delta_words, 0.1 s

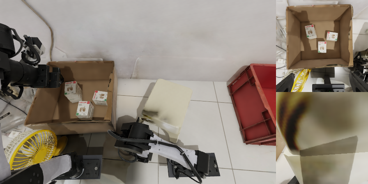R 39 820 269, 23 7 97, 94 23 -24, 47. L -307 417 280, -1 89 45, 100 1 1, 92. Camera 882, 1 87 49, 100 -1 0

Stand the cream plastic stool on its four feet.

R left 1 down 1 tipaway 0 open 40 L right 0 tipaway 0
